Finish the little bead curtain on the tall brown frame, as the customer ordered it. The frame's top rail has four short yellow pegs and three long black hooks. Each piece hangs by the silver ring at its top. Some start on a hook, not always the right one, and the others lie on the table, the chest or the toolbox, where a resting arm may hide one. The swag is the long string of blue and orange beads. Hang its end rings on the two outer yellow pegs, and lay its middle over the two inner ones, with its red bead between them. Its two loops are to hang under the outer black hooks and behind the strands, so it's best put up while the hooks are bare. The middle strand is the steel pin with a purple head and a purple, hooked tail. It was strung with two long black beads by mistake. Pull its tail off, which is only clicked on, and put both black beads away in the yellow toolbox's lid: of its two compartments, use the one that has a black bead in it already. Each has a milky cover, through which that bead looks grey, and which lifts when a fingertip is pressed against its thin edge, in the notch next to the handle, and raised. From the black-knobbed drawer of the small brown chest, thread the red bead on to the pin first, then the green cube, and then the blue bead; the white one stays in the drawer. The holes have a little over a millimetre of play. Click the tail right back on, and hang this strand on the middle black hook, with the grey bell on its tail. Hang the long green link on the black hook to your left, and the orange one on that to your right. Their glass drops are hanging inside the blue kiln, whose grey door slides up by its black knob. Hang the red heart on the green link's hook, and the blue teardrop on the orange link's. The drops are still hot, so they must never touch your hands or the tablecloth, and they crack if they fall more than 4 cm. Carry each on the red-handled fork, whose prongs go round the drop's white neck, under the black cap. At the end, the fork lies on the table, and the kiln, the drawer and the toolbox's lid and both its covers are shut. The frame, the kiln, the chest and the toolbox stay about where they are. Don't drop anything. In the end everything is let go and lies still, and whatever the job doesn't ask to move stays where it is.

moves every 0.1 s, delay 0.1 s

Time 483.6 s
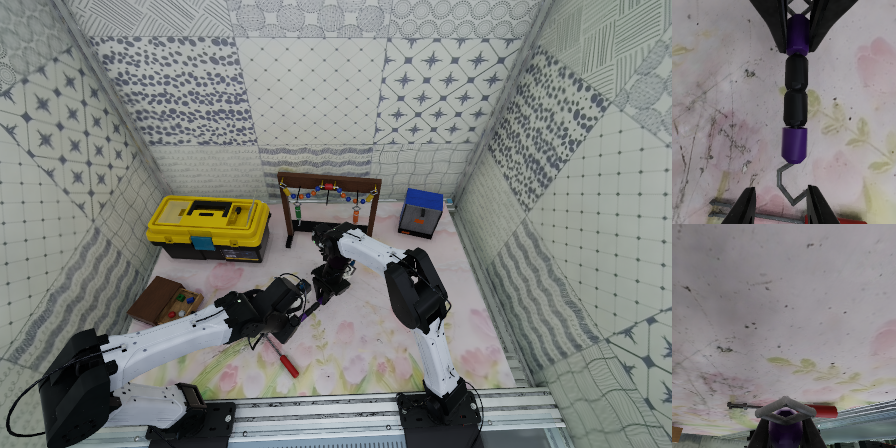C550 R489706344470590468573500432017 L471698326526590534576502435032

L516497506502503495500
L514496506502503495500
L514497506502503495500
L513497506501502495500
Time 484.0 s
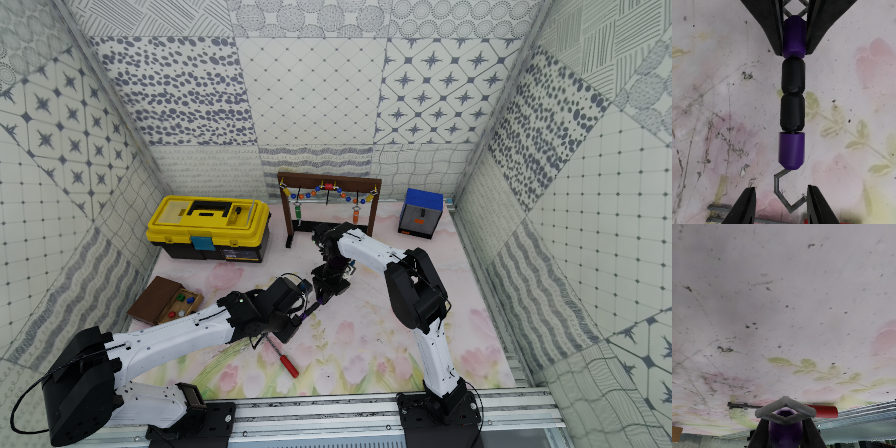C550 R489706344470590468573500432017 L472699326527590534575502434032

L512497505501502496500
L509497503501502497500
L506496503
L504495503
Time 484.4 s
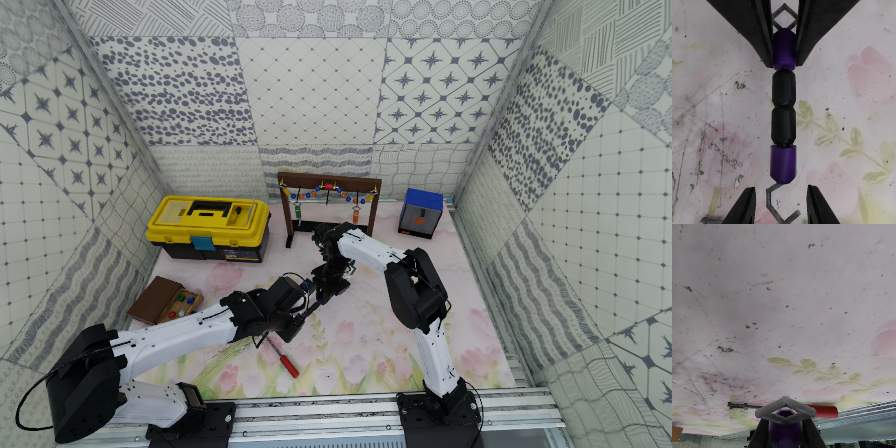C550 R489706344470590468573501432017 L474699327530589534574500433032

L502496502
L501497501
hold
hold
